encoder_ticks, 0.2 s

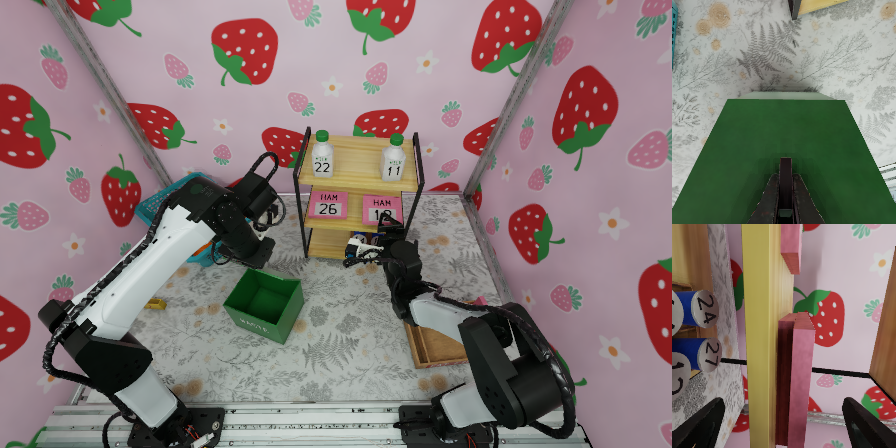R joints 20 89 35 46 15 -89, 429 -189 187, 99 10 -12, 12 2 99, 83. L joints -34 102 113 -91 -3 -13, 290 117 239, 16 -6 -99, -36 -93 -1, 9. Camera -52 -59 791, 63 0 -77, -1 -100 0
2279,3057,2441,2576,2214,1038,83,1658,3212,3336,1009,2016,1903,9

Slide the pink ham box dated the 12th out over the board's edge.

2262,3088,2485,2555,2197,1047,84,1658,3212,3336,1009,2016,1903,2
